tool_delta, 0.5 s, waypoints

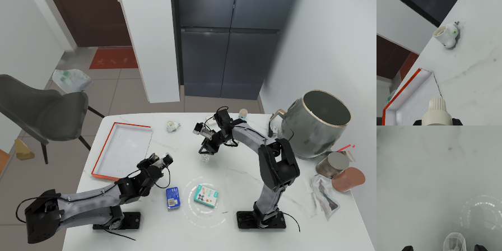R 45 877 473, -64 77 0, 33 27 91, 51. L -171 839 407, 11 39 91, 58 72 -38, 24. Camera 980, -2 82 57, 100 3 0

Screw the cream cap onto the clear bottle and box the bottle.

R587456533541490597499 L500500500500500500476
